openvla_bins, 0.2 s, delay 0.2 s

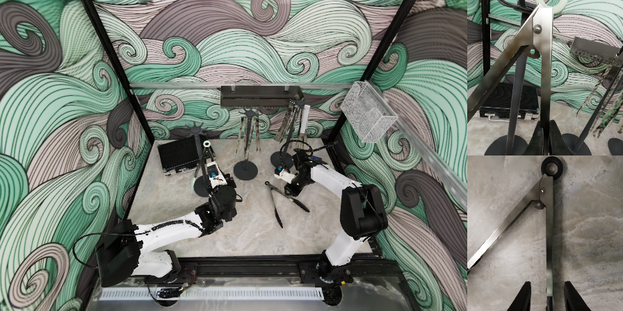R 269 174 927, -19 53 83, 64 -57 51, 32. L -65 51 729, -25 -74 62, 94 -33 -1, 6. Camera 887, 0 -65 -76

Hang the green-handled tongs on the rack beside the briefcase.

128 128 128 128 128 128 87 127 121 129 127 128 128 0
